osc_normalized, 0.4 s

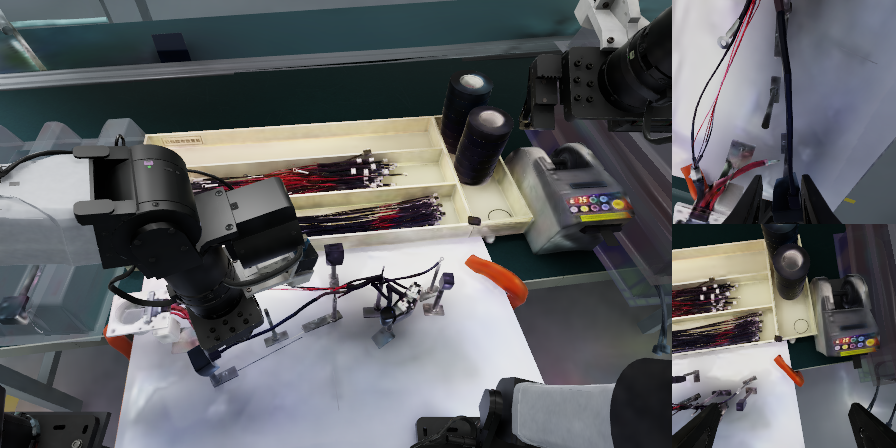R 275 -359 318, 49 -1 -87, -3 -100 0, 95. L 120 17 129, 3 -5 -100, -87 -49 0, 29. Camera -69 -106 596, 59 0 -81, 0 -100 0

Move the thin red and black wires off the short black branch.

[0.000, 0.000, 0.000, 0.000, 0.000, 0.000, -1.00, -0.029, -0.008, -0.130, 0.004, 0.002, 0.000, 0.41]
